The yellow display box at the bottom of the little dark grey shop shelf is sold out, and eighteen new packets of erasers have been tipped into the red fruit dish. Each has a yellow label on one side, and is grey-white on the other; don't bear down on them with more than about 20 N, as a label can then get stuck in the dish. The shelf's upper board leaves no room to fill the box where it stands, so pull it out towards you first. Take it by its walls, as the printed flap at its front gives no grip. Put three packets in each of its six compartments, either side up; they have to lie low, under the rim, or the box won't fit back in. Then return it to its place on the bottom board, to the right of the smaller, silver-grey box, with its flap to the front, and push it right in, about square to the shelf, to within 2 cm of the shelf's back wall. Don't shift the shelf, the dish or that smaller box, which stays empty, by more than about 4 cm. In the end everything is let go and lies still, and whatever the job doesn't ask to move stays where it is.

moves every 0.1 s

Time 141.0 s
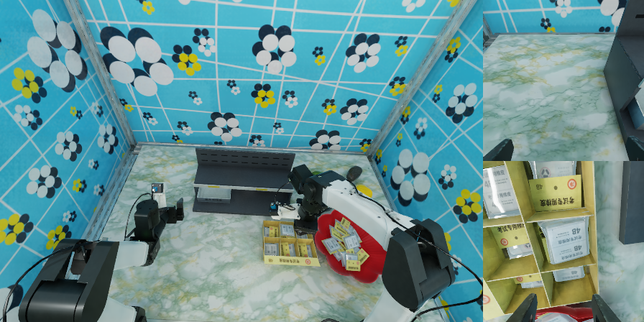C548 R558680337499600503524498597045 L440680365502541591600500498093

R562490487511542506520
R562490493514546507520
R563492496516547508511
R563493498516548508500
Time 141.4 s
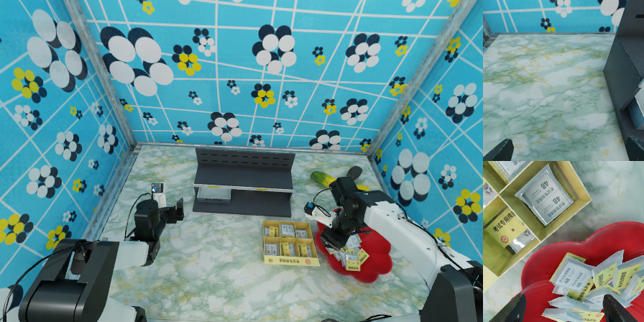C548 R581679329498599512567492574064 L440680365502541591600500498093

R556494499515543507500
R550495502515539506500
R540497504513531505500
R534499506512526504500
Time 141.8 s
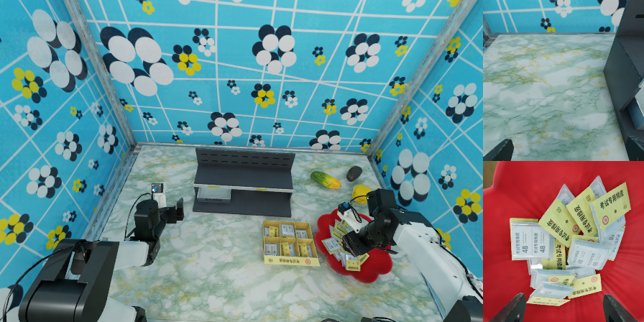C548 R598680325501598522591490539064 L440680365502541591600500498093

R522501510510517502500
R513503512509511501500
R506499513508505501500
R503496512507502500500
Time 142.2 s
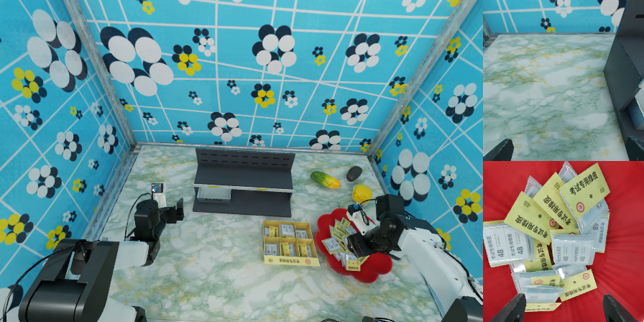C548 R602682325502597525596491528064 L440680365502541591600500498093

R502494511506501500500
R501494510505501500500
R501494509505501500500
R502494509505500499500
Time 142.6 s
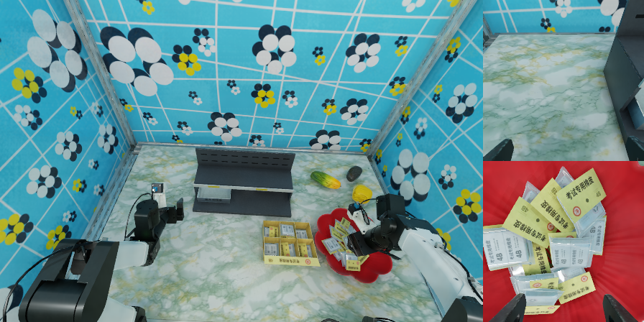C548 R602682326502596526596490527064 L440680365502541591600500498093

R502495508504500499500
R501495506503500499500
R501496504
R501496503
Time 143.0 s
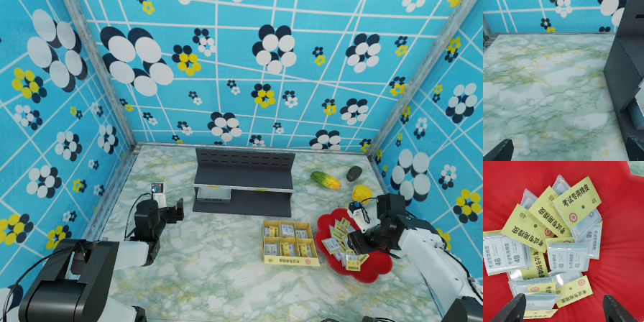C548 R602681327503596528596489527064 L440680365502541591600500498093

R501497502
R500497502
R500498501
R500498501
R501498501
R501498501
R501498501
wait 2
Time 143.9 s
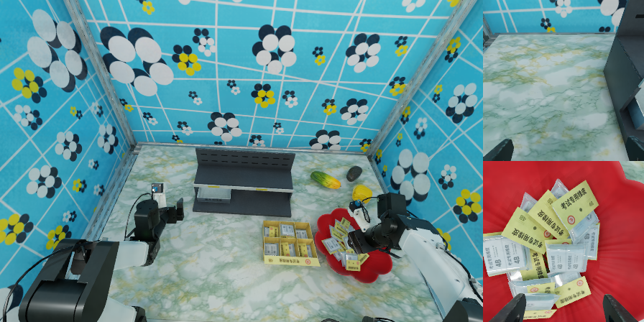C548 R602681328503595530596489526064 L440680365502541591600500498093

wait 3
R501509502
R502517504
R503525506500500500500
R503533505
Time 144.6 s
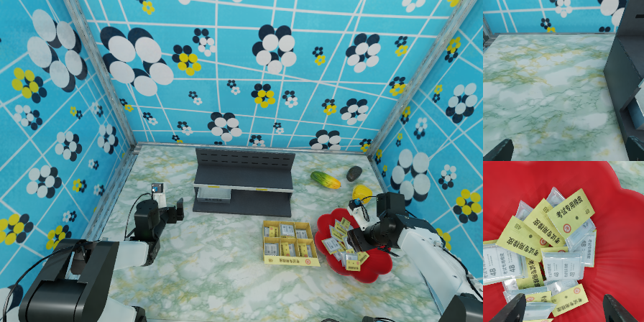C548 R603683330503595531596488526064 L440680365502541591600500498093

R502536503
R502533505
R501529505
R501526504
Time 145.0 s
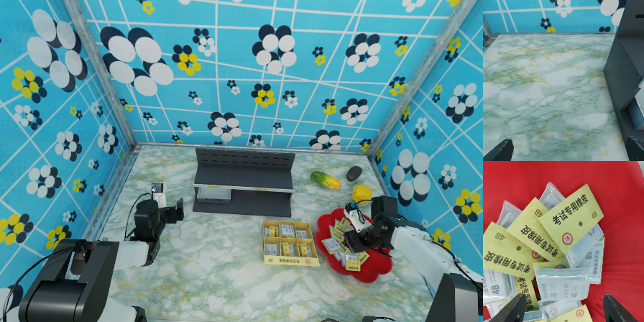C548 R603690332503595531596488526064 L440680365502541591600500498093

R500520500
R500516497
R499513494
R499513492
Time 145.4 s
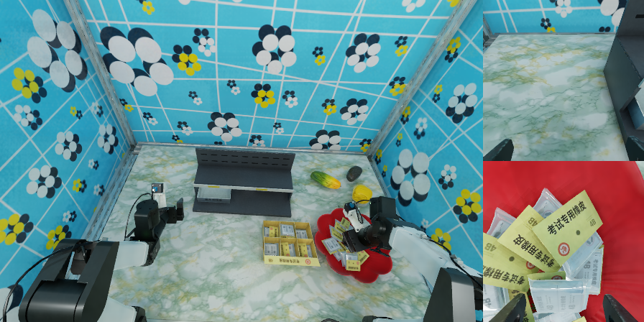C548 R604691333504595532596488526064 L440680365502541591600500498093

R498513491497499501495
R499512491497499501495
R499512491498499500494
R498512492498499501494
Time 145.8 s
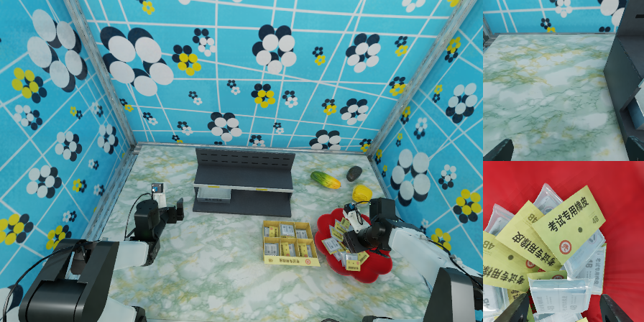C548 R603693332503595532596488526058 L440680365502541591600500498093

R498509493498499501494
R499504498499499500494
R500503498499500500494
R500503498499500500494
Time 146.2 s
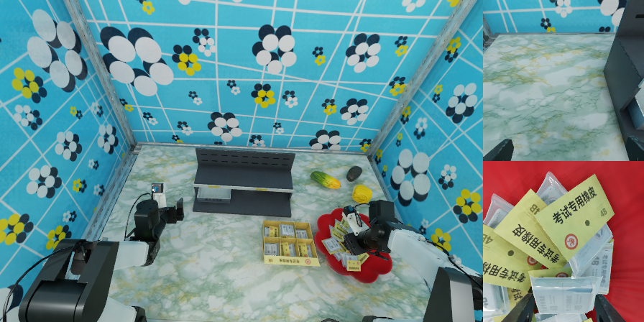C548 R603694332503595531596488526050 L440680365502541591600500498093

R500502498499500500494
R500502499499500500494
R500501499499500500494
R500501499499500500494
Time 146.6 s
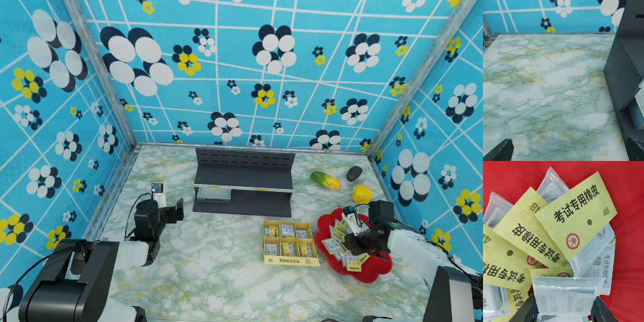C548 R603695331503595531596488526042 L440680365502541591600500498093

R500500499500500500494
R500500499500500500494
R500500499500500500494
R500500499500500500495
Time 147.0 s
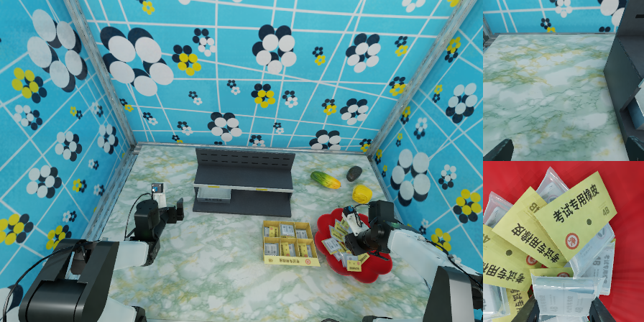C548 R603695331503595531596488526040 L440680365502541591600500498093

R499500499500500500507
hold
hold
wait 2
R499492497499499500500
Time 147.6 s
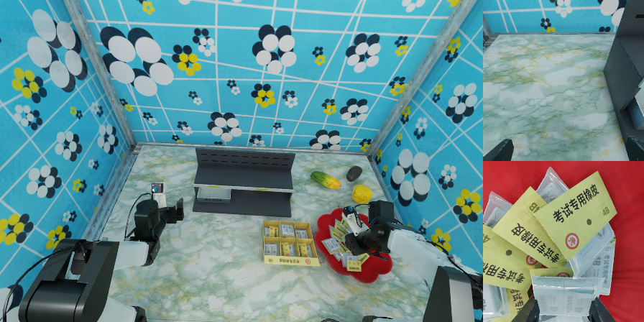C548 R603695331503595531596488526040 L440680365502541591600500498093

R498483495499498500500
R494468494496490498500
R491455496495483496500
R481452499493475494500
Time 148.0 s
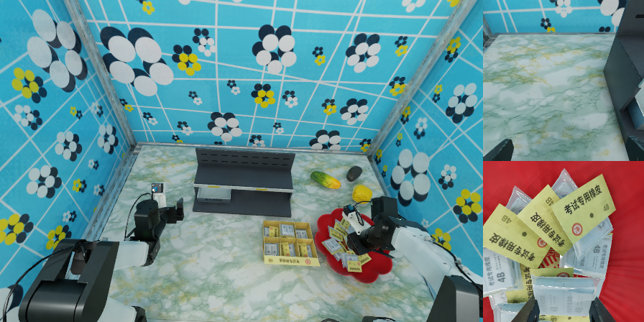C548 R602687330502596527593488535040 L440680365502541591600500498093

R470458497491469493500
R451474489487462491500
R440484485484458489500
R431493483482455488500
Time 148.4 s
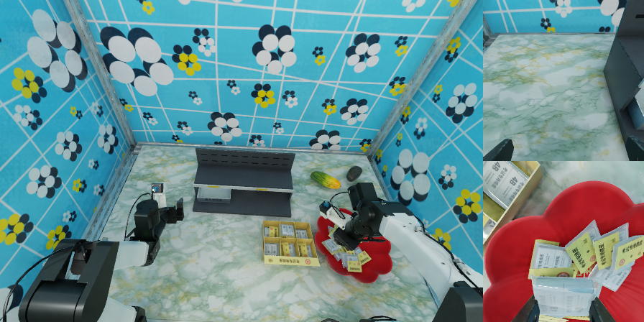C548 R584680329499598517570488571040 L440680365502541591600500498093

R430496485482454487500
R436495487485458487500
R441493489486461487500
R452494491489467489500
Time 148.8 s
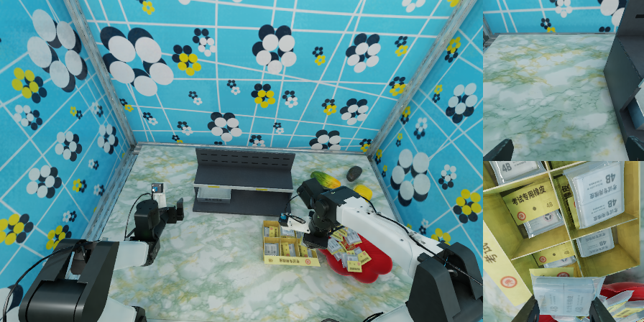C548 R560680327504600503529496596040 L440680365502541591600500498093

R461496492490472490500
R473501492492480492500
R479503493494484493500
R486506495496490494500
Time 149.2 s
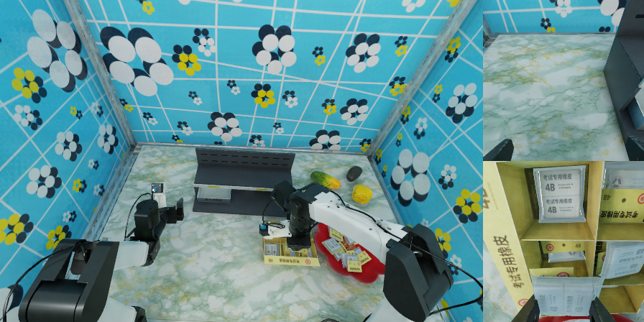C548 R549682325510599497507502600040 L440680365502541591600500498093

R490507497497493495500
R495503500498496497500
R497499502500498498500
R498496503
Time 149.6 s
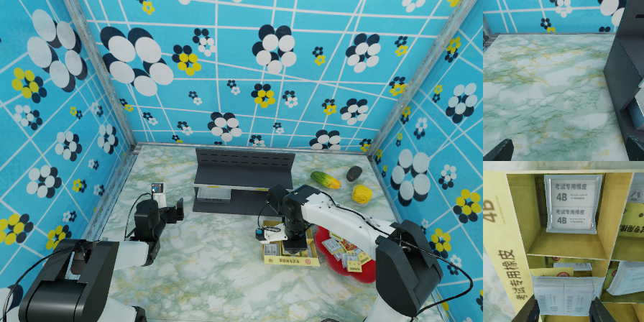C548 R548685324512599495504505600040 L440680365502541591600500498093

R498495503
R498495502
R498495502
R499496502
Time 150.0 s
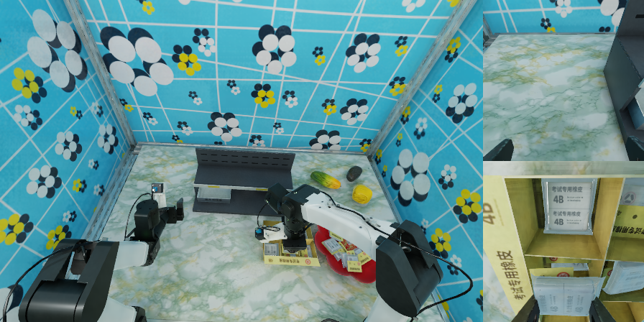C548 R547684325512599497504503600040 L440680365502541591600500498093

R500497500
R502499498
R502500497
hold
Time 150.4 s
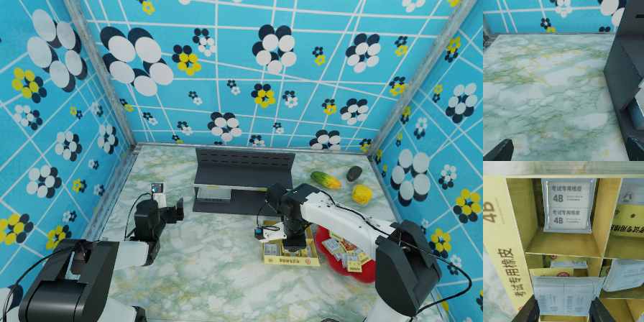C548 R547683325513599496503503600040 L440680365502541591600500498093

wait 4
R500503500
R500506499500499500500
R500509499
R500512499
R501512499
